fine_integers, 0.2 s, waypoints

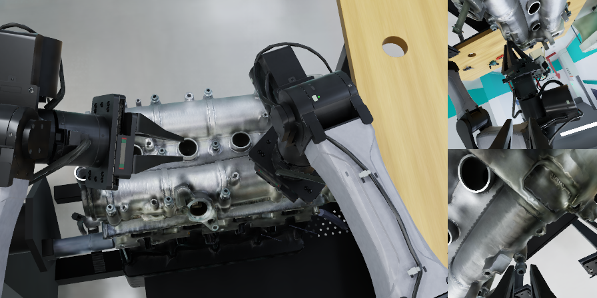R 317 -98 217, 6 3 -100, -64 -76 -7, 18. L 299 51 371, 15 -85 -51, 91 -8 40, 19. Camera 0 2 987, 44 -2 -90, -1 -100 1
31724,-9759,21728,-29001,10620,-735,1838,29890,5148,37096,17397,12715,-5412,1941

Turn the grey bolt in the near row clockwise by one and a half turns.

32024,-9571,21646,-31011,1737,-1091,1864,29884,5148,37106,17392,12697,-5400,2026
